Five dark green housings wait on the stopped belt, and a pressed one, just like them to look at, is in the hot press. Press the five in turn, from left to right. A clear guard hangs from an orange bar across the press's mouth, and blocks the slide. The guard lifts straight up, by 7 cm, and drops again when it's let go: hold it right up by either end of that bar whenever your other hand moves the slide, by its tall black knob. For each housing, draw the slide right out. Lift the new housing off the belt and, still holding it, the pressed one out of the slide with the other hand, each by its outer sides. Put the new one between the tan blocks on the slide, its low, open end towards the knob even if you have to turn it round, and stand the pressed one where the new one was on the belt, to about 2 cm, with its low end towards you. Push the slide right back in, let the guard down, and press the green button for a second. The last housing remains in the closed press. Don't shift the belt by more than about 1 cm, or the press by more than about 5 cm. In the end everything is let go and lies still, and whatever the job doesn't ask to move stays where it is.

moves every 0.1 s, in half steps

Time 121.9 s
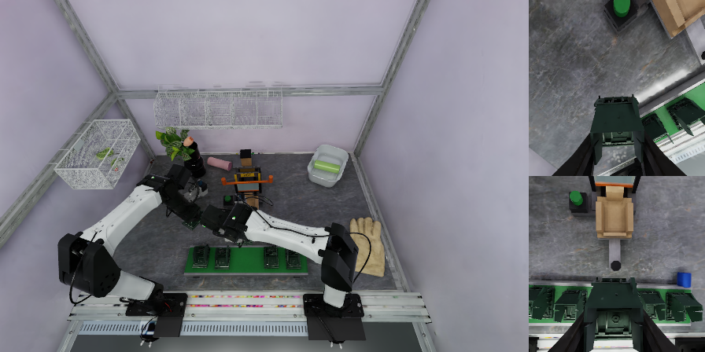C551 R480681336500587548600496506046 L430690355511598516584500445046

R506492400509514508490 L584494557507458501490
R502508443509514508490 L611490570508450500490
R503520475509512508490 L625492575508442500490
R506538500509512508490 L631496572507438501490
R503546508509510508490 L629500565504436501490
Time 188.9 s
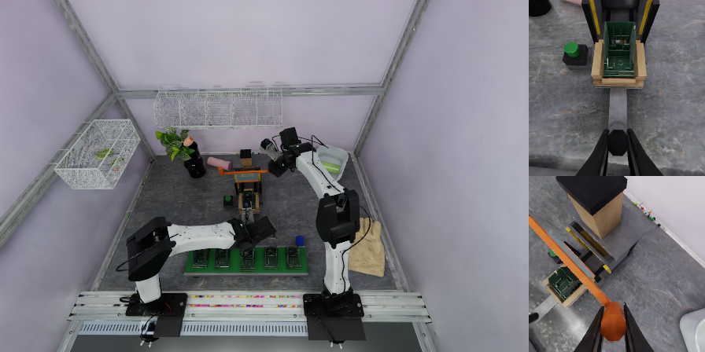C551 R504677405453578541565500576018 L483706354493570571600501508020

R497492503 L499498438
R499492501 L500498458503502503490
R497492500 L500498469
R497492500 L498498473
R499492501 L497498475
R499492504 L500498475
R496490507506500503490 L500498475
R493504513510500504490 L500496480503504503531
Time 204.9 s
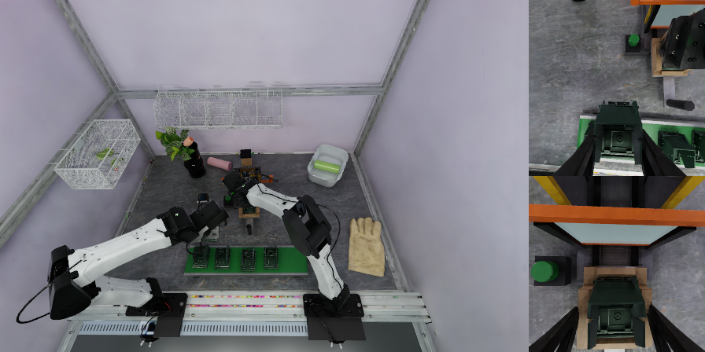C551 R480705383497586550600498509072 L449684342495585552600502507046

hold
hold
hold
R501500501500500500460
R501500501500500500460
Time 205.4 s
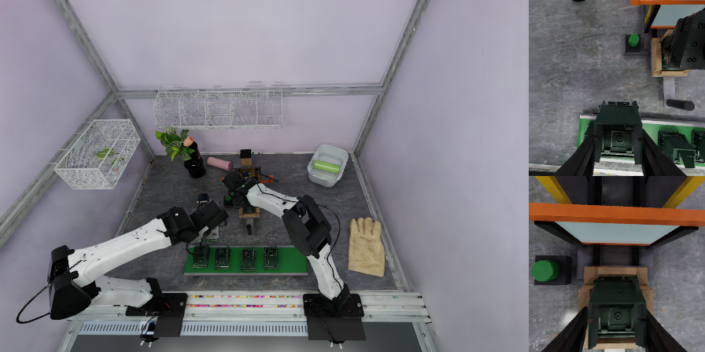C551 R480705383497587550600498510049 L449684342495585552600502507046

R500500500500500500460
R499500499500500500460
R500500500500500500460
R500500500500500500460
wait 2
R503488497
R504474496499500499490
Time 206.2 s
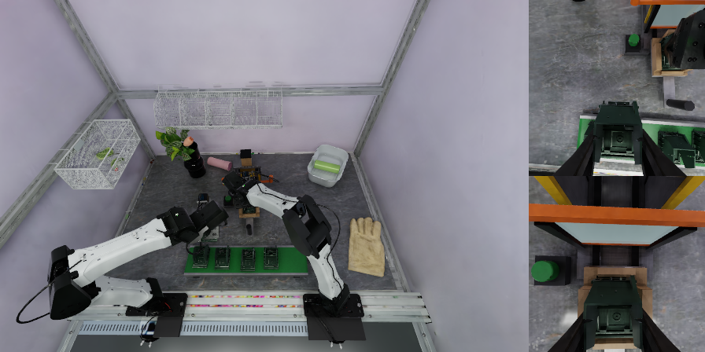C551 R480705383497587550600498510046 L449684342495585552600502507046

R504446496
R504418496
R507394493
R517386483503502500490
R542400452503504500490
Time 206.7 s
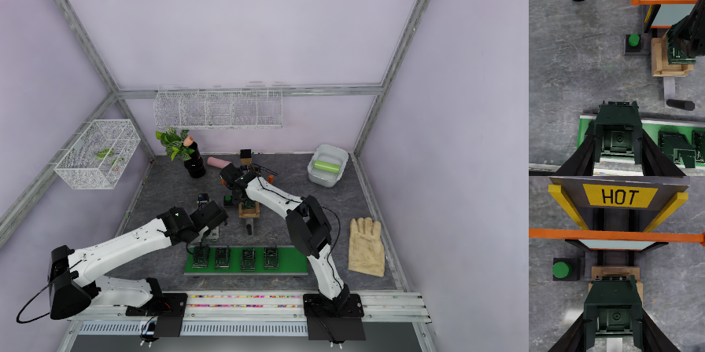C551 R479696383498587549599497510046 L449685342495585552600502507046

R562402429507508504490
R591418393507510504490
R606438372506512503490
R620460357504514499490 L501498501
R627472353504514499490 L503498503
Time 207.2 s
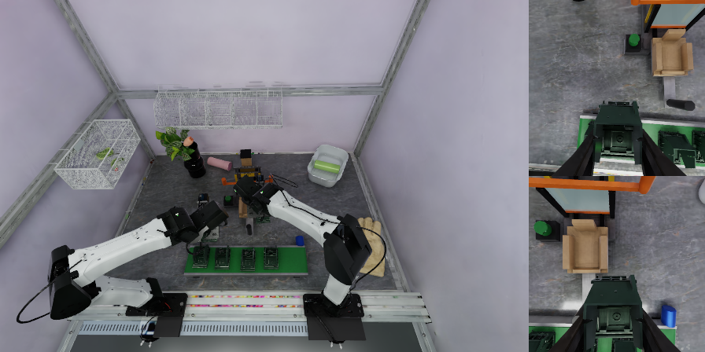C551 R496686362499588547600497508046 L449685342495585552600502507046

R630478353506516497490 L517500517503500497490
R630478356506516497490 L530500532
R616478373507516499490 L551506559503498497490
R606482386506516497490 L569506581504498499490
R576490417507512501490 L583512601504498499490
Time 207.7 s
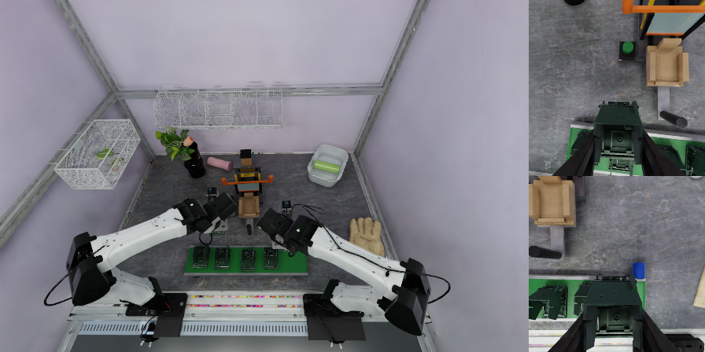C551 R518684331500588548600498505046 L456687351492586551599504510046

R552498439507510504490 L589514609503498500490
R532514470507510504490 L590514614503498500490
R520526488507508504490 L592516612501498501490
R514538500509508503490 L583514601
R506542506510506504490 L573514591500498503490
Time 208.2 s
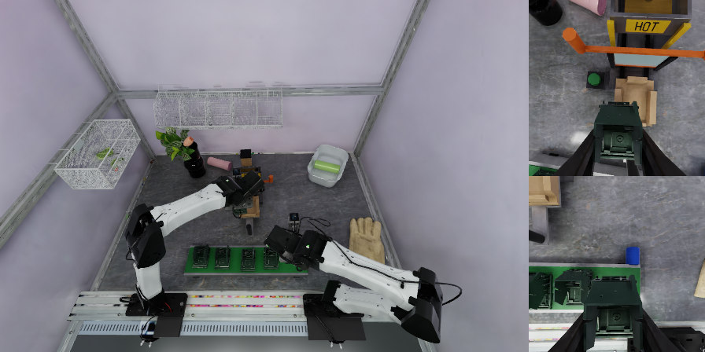C551 R523690325501588548600498503046 L475690374490585552599503513046

R504540507510506504490 L550512566500498503490
R504536510510506504490 L536510549501500501490
R506526508510506504490 L513514521
R509518506509506503490 L503516508
R507506507509506503490 L500522503
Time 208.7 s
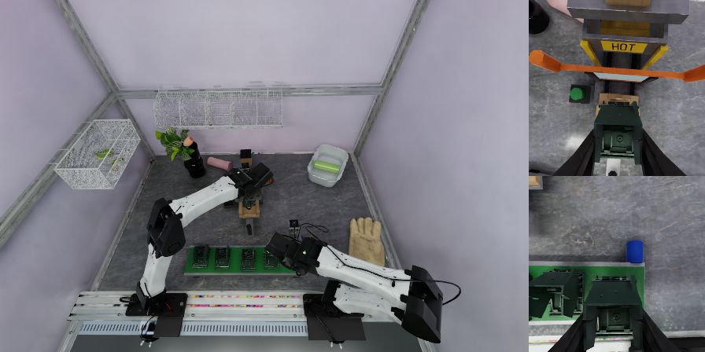C551 R523699324501588547600497503046 L482691382491585553599502514046

R507496507509504503490 L500528503
R507492507509504503490 L500536503
R509490506508504500490 L499544501
R509490506508504500490 L499546501
R509490506508504500490 L500544503
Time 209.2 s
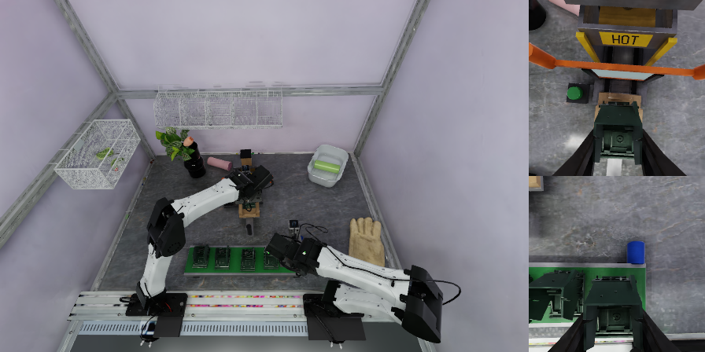C551 R523700324501588548600498502045 L482695382490585552599503514046

R510492504506504500490 L501540504
R509494503 L501536504
R507498501 L500532503
R506502500 L500528503
R504502499 L499522501
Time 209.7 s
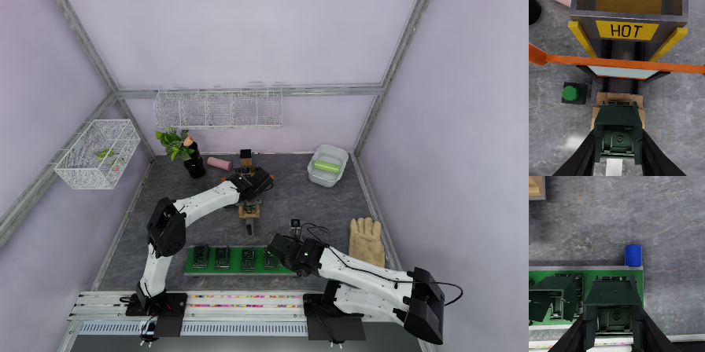C551 R524698325501586551600498501045 L482698382490585552599502514046

L500520503
L499520501
L497520500
L497518500
L497512500
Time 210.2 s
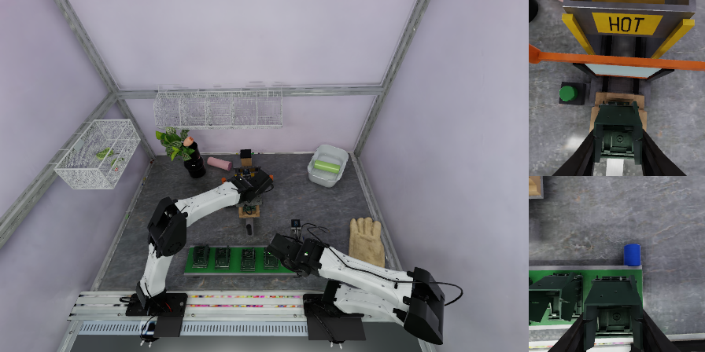C551 R524699325502586550600497501045 L482701382490585552599503513046

L499504501
hold
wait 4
R500502500 L500500500500500497490
R501506501501498501490 L500504500
R501510501 L500506500501502496490
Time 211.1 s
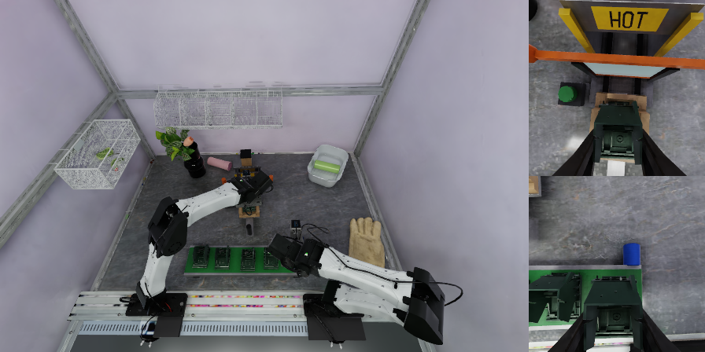C551 R525699325502586550600497501045 L481702382489585552599504514046

R499514501 L503504500501504496490
R494512506 L506500500501504496490
R492516506 L504498499
R492518506 L504498499
R492520506 L504500499
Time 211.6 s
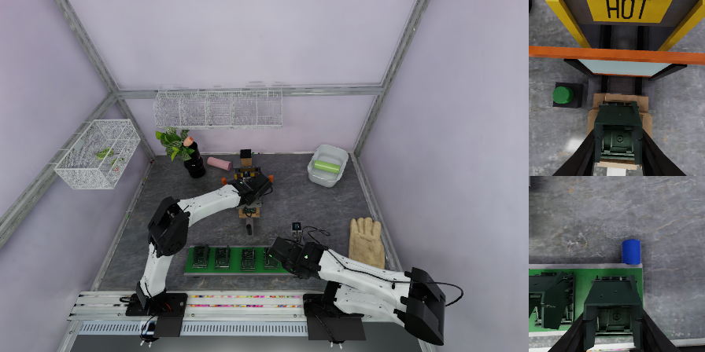C551 R525703324502586550600497501045 L481705382490584553599504512046

R492520506 L503500497
R492518506 L504500499
R492516506 L504502499
R492512506 L503500497
R492508506 L503502497
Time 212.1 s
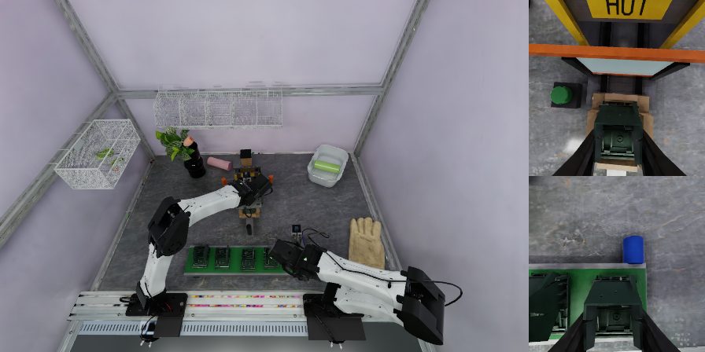C551 R526707324502586551600498501045 L481706382490584553599504512046

R493504504 L503502497
R493502504 L503502497
R494502503 L503502497
R494502503 L503502497
R496502504 L503502497
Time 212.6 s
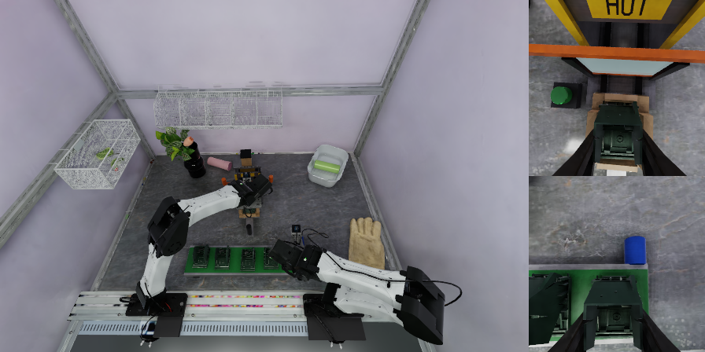C551 R525707324501586551600498501045 L481706382491584553599503512046

R497500503 L503502497
L503502497
L503502497
L503502497
R500500500500500500519 L501502499499500496515
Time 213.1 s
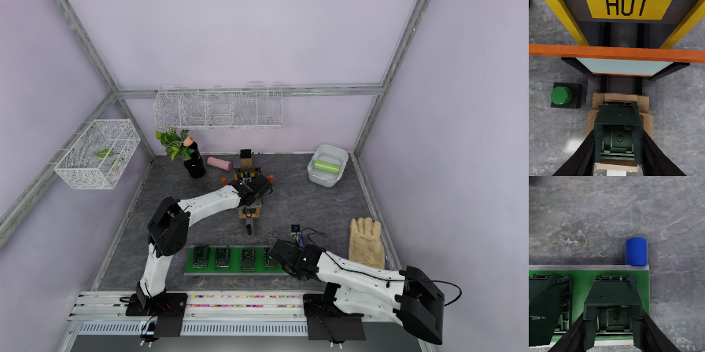C551 R525707325501586551600498502046 L481706382491584553599503512046

R499500499499500501519 L501500499499500496515
R500500497500500500518 L500500500499500496514
L501494499
R503488497 L503480497
R506476497497502497500 L503468494
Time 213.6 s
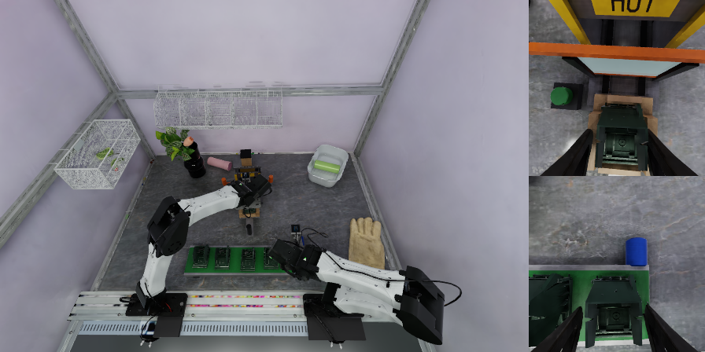C551 R525707325501586551600497502064 L480707383490584553599504513059

R506452497 L504442493497502497500
R499426499 L504418493
R497416500 L506398494
R503418497499500501500 L500398492
R487432510500486503500 L488400480496500501500
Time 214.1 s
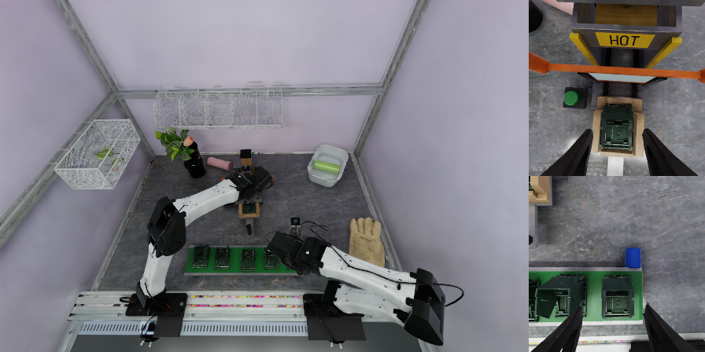C551 R523694326500586552600499502064 L481696384490584553599503513059

R471444524501474507500 L480396475494500506500
R454456561506458508500 L483382461501498504500
R440460593510446513500 L487374445509498503500
R435460632514436511500 L496386421518496498500
R429456655519424513500 L510390404528498491500
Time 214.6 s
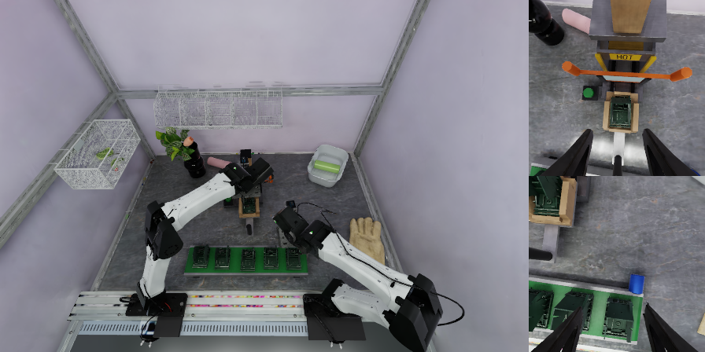C551 R521690341489586550598501519064 L481678377489582557599504513059

R428450673521418513500 L513428384531498491500
R428448682524414512500 L507466378530496493500
R430448680523414514486 L512516383528494491500
R435452677521416513486 L520546391527494487500
R442454662520424514492 L523572408522496486500
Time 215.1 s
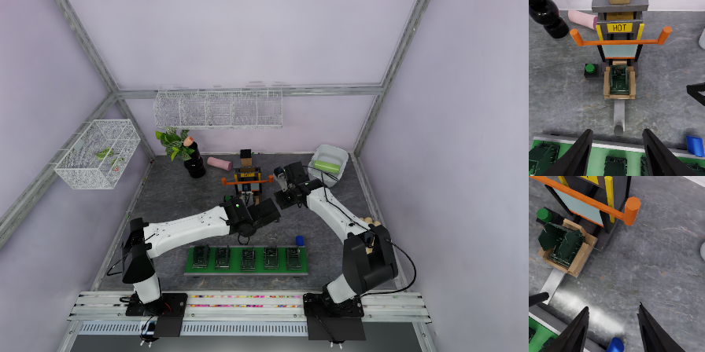C551 R516687375470583546585502552050 L483680353491574566600505508059

R448458645519432513500 L528582423520498483500
R457466618517448511500 L521574462514498483500
R464474599517460508500 L517564494513498484500
R464498565513472507500 L513544530510498484500
R462516541509482508500 L510538547508498489500
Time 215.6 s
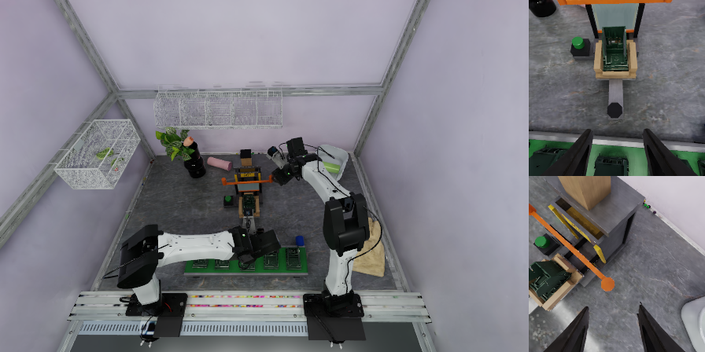C551 R511684402455578545568497573050 L484700344495571571600501506059

R458534526504488507500 L500534551506496497481
R456538527503490508500 L495534542503498503481
R456542522501492507492 L497524523501500504489
R456542516499492507492 L499514510
R463526509501492507500 L503504503
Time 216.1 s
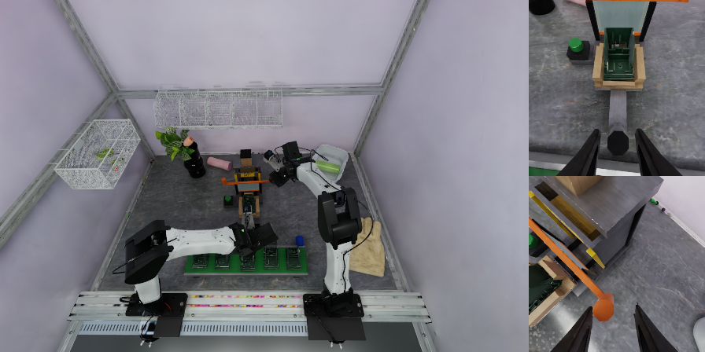C551 R507693406454578543566498575043 L483705351493569572600500509041

R470516505501494507500
R475506503501494507500
R479504502499496507500
R477504500499496507500 L497504500
R479506499499496507500 L497504500
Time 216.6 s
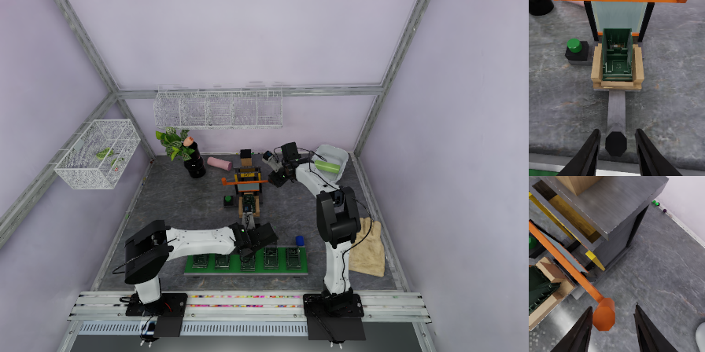C551 R506693406454577544566497575043 L484705351494569572600500508041

R477504500499496507460 L499504499
R482504499499496507460
R490502504501498504480
R494502509501500501483
R494502509501500501483
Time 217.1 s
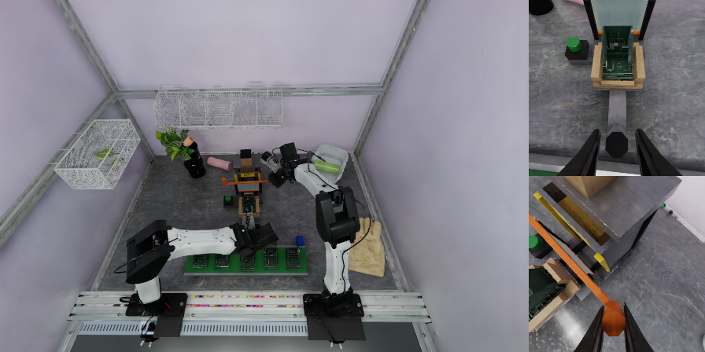C551 R504694405452577542565499576018 L483706351493569572600501508041

R496502507501500501483
R496502507
R496502507
R497500500499500501490 L501496501
R499500493494500500490 L501496501
R501472490492500500490 L501496501
R503446486490500499490 L501496501
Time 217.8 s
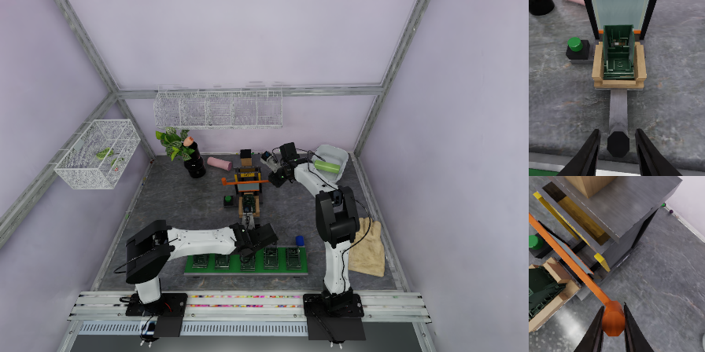C551 R504693405452578541564499577018 L483706351493570571600502508041

R501410487492500500490 L501496501
R500382492 L501496501
R497384500500500506490 L503496500
R494394509509502508490
R494426509510502510490
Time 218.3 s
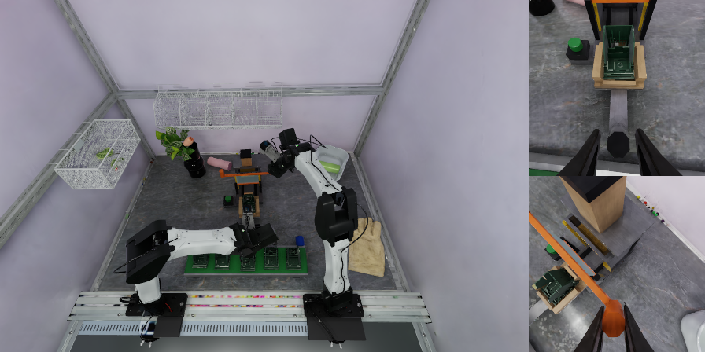C551 R504679406454580539564500577018 L483706351493569572600502508041

R494446509510502510490
R494452509509502508490
R493452510509502508490
R493452510510502510490
R493456510509502508490
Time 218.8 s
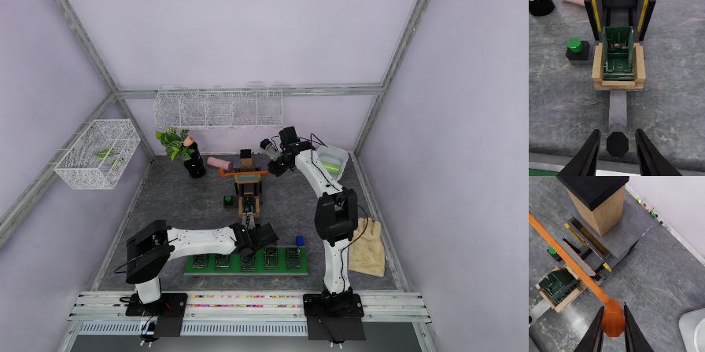C551 R504677406454580539564500577018 L483706351493569572600502508041

R494462509509502508490
R494464509509500508490
R494470509509500508490
R493472510509500508490
R492472509509500508490
R493468504507500507490
R496464501506500508490
R496460501507500507490
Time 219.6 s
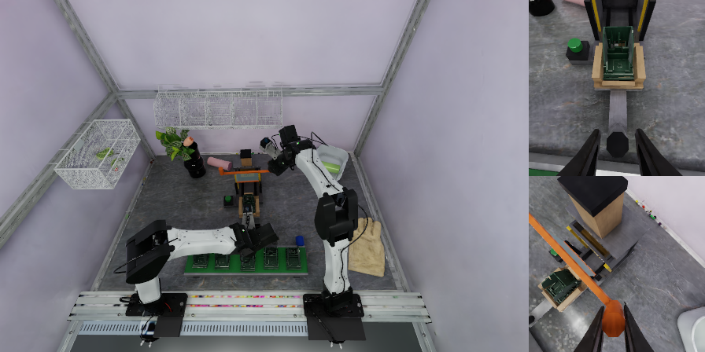C551 R504676406454580539564500576018 L483706351493569572600502508041

R496458501509500508490
R493460501509498508490
R494460503509500508490
R493460501509498508490
R493460501509498508490
R493460501509498508490
R493460501509498508490
R494460503507498507490
R493460501507498507490
R493462501507498507490 L500500500500500500460
R493462501509498508490 L500500500500500500460
R494462503509498508490 L499500501499500501481
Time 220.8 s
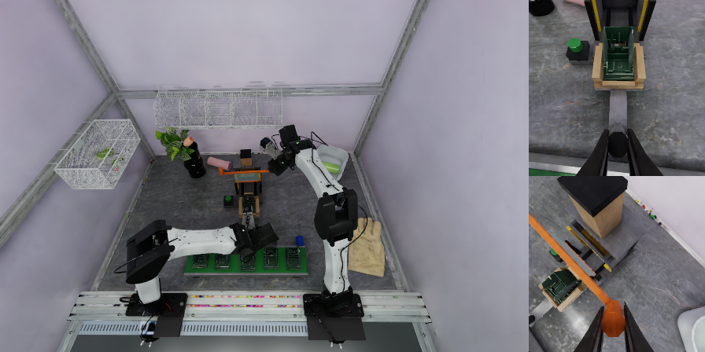C551 R504676406454580539564500576018 L483706351493569572600502508020

R493464501507498507490 L500500500500500500481
R493464501507498507490 L500500500500500500481
R494464503507498507490 L506500503500502500490
R494464503507500507490 L511500506499504499490
R494466503507500507490 L514500534500508497490
R494466503507500507490 L519498561499510496490
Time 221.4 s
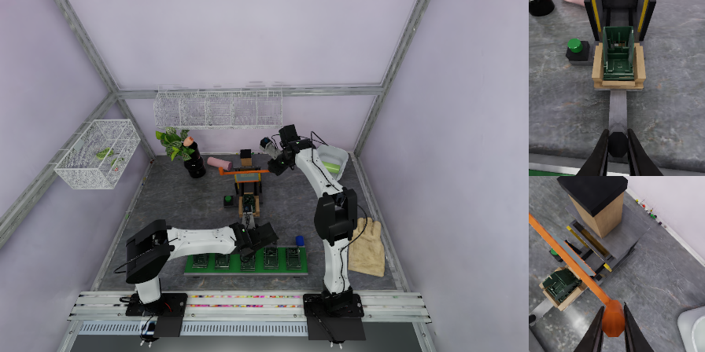C551 R504676406454580539564500576018 L483706352493570571600501508020

R494466503507500507490 L515500605499510499490
R494466503507500507490 L511500634499510499490
R494466503507498507490 L506502646500508500490
R494466503507498507490 L503504643501508501490
R494466503507500507490 L500504623501506501490
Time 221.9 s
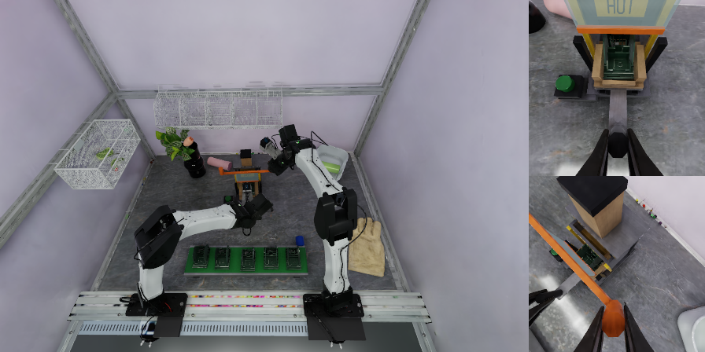C551 R504676406454580538564500576018 L482706377493571570600501509020

R494466503507500507490 L495504605503504503490
R494466503509500508490 L496504575
R494466503510500507490 L498506557
R494466503509500506490 L498506540
R494466503507500507490 L496506533
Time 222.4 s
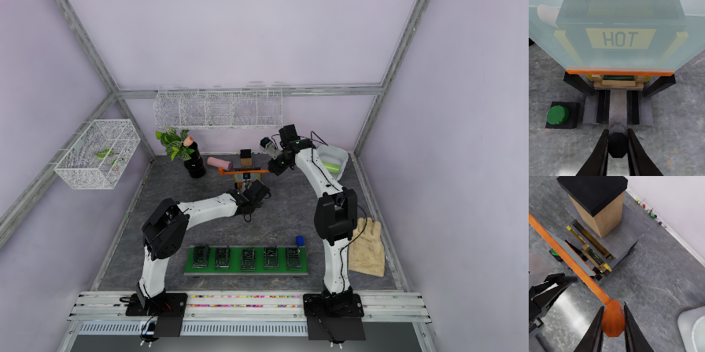C551 R504676406454580538564500576018 L481706388493571570600501509020

R494466503507498507490 L497506525
R494468503507500507490 L497506523
R494466506510500507490 L499506521
R492466509513498507490 L497506520503502503490
R490480516517498508490 L497506517503502503531
R488496524523498511490 L497506514503502503531
R489536523521498510490 L492502503500500503525
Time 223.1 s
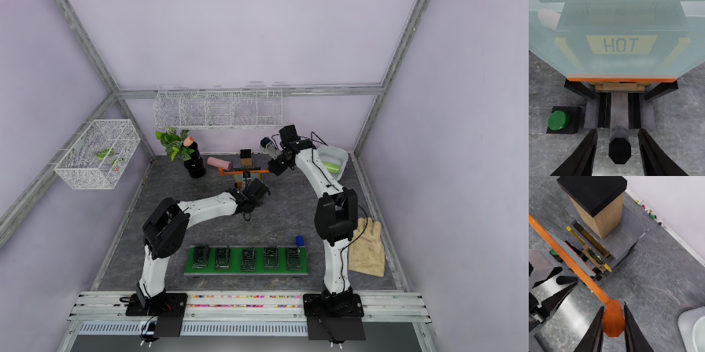C551 R504676406453579540565500576018 L480705390492570571600502508049

R490574521520498508490 L490498485497498506500
R493610513510496504490 L493472465496498504500
R497644506500496500490 L494444446496498504500
R499650501493498493490 L518410453506504491500
R501654499487498487490 L542382463515510479500
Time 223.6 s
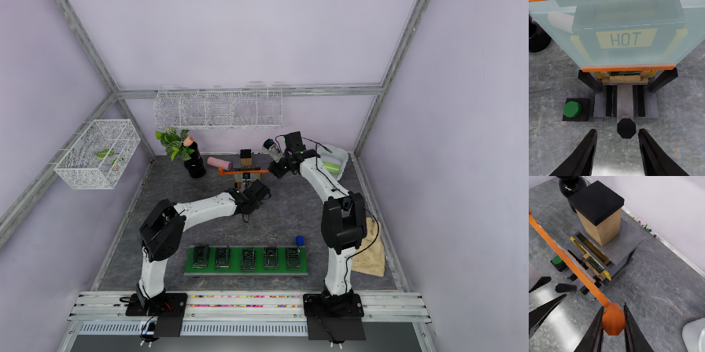C551 R504675406446569548565499576018 L480701384490571569600507507049

R504656499483498483490 L524404493524520473500
R506656500481498482490 L499438516525530474500
R507656499483498480525 L451486527525538483460
R506656500483498480525 L425510539525544488460
R508660497480500478520 L413520540524538493470
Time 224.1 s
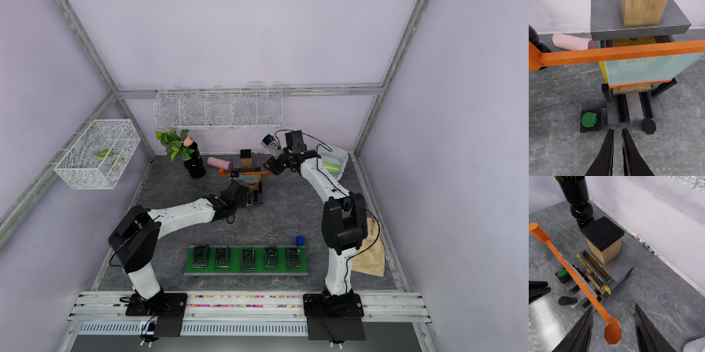C551 R501670409439560551563498578041 L471697386503565576600501495010

R531696477466506464500 L418516540527534493491
R539712469456510459500 L458514532524526490500
R544710467454510458500 L487520521521520490500
R544686473459512462500 L517524511517518489500
R542652477466512466500 L527542504510516490500
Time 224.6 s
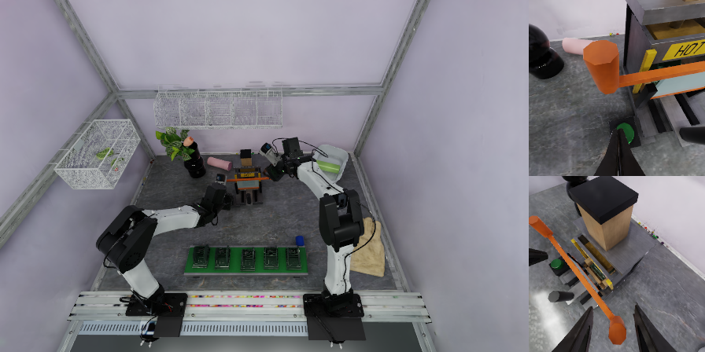C551 R501684407441567545561500579041 L455706391509558581599503486000

R538606484476512473500 L523558494501512493500
R528556494488510480500 L517558489497510494500
R521522501496508487500 L515536490499508493500
R513508504500506492500 L514526489499508493500
R507504504 L510532482494508497500
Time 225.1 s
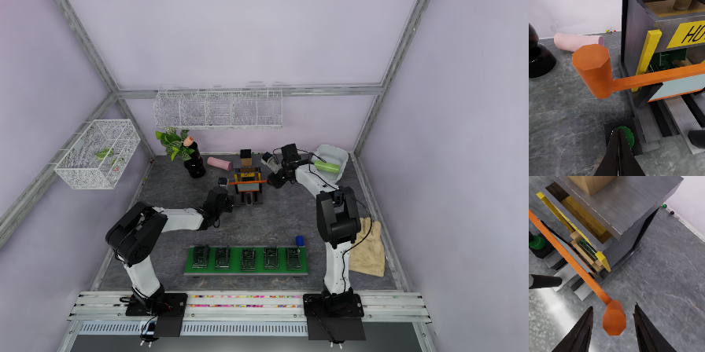C551 R505694405450576542564500577041 L456710392511556582599502485000

L508530480493508496500
L508532480491508497500
L508532480491508497500
L508532480491508497500
R496498501 L508530480491508497500
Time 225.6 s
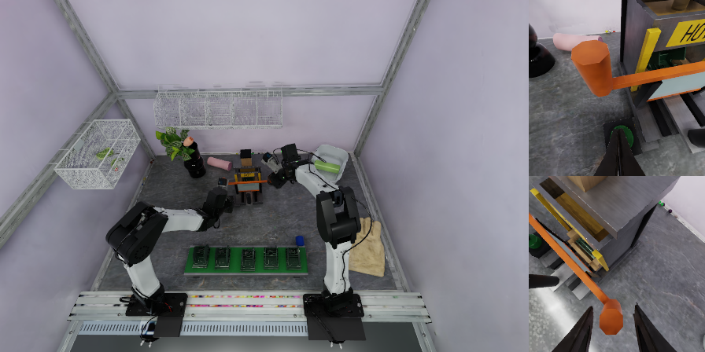C551 R505694405451577542565499576041 L456711392512555582599501485000

R496498501 L507528482492506500500
R497498500 L504524484492504500500
R499496501 L501522487492504503500
R499496501 L500518489492502503500
R499496501 L498516490493502501500
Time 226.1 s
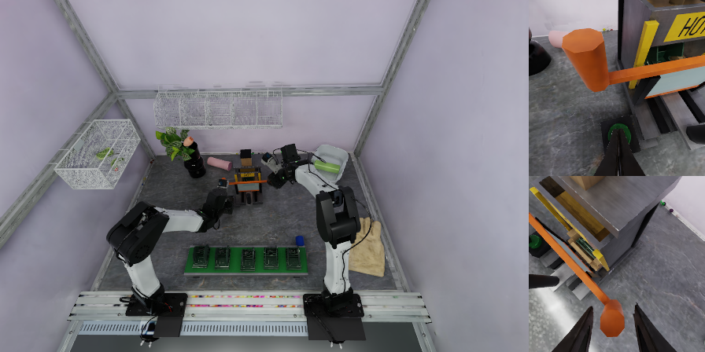C551 R505695405451577542564499577041 L457712391514555582599500483000

R499496501 L498516490493502501500
R499496501 L498516490493502501500
R499496501 L498516490492502503500
R499496501 L498518490492502503500
R499496501 L498516490492502503500
R499496501 L500516489492502503500
R499496501 L500518489492502503500
R499496501 L498516490492502503500
R500496503 L498516490492502503500
R500496503 L498516490493502501500
L498518490492502503500
L498518490492502503500
L500518489492502503500
L498516490492502503500
L494508483489502506500
L488502475483502509500
R501500499 L488476466482502510500
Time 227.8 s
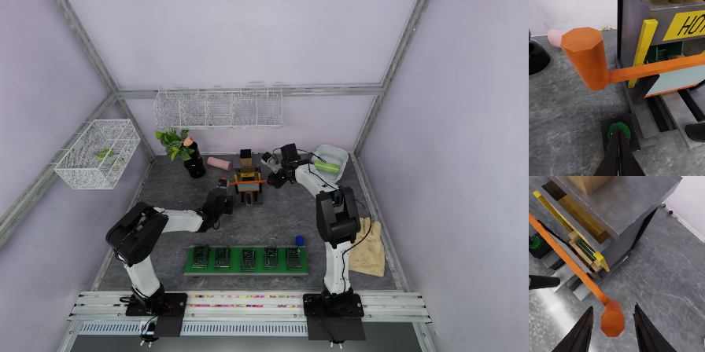C551 R505694405451576542564499577041 L457712390514557581598500482000

L486448463482502510500
R504494490497500500500 L480424461485500507500
R511488483 L477404463489500506500
R518474473 L476386473497498500540
R527458464496498499500 L473376482503496494540
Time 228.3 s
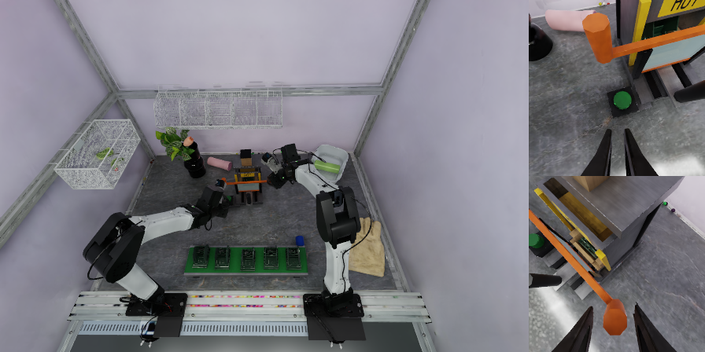C551 R505694404451577540564501577041 L453705380513571569597504478027

R535440459 L467386482503494494540
R541428456 L459398482501494496540
R538428461503498500540 L460400489504492496540
R532434467506498500540 L466398497508492494525
R522452477506498500529 L476402510515492493509
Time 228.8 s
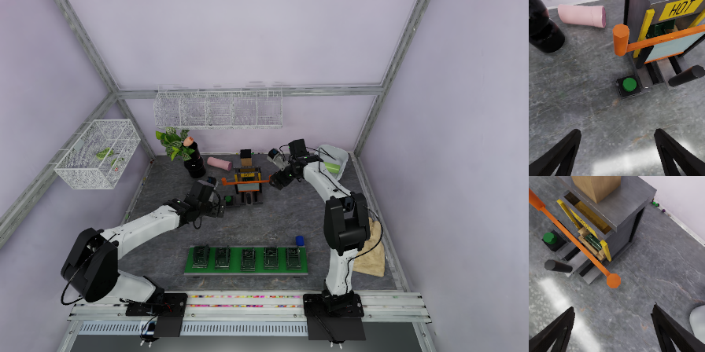C551 R511684400451577541565501576083 L446696373512577562598502478089

R514466483504498499509 L485410519521492493500
R508478486504496499505 L490420524521492493500
R507480487 L496424527524494493500
R506478489 L497424531525494491500
R507480487 L497422531525494491500
